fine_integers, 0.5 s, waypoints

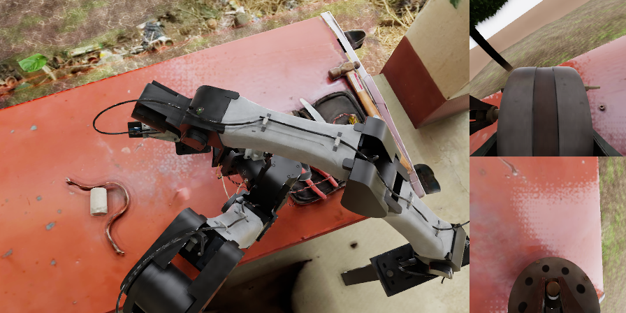R 408 57 107, 51 -1 -86, 83 -24 50, 15. L 374 -20 82, 98 10 -18, 1 -88 -47, 74. Camera 48 89 826, 34 -12 -93, -34 -94 0
40822,5694,10659,21639,16907,5810,1456,37420,-1968,8213,-21197,4165,-17188,7425

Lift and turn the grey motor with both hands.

40650,5812,10650,21504,17041,5787,0,37793,-2350,8513,-21324,3531,-17345,3360
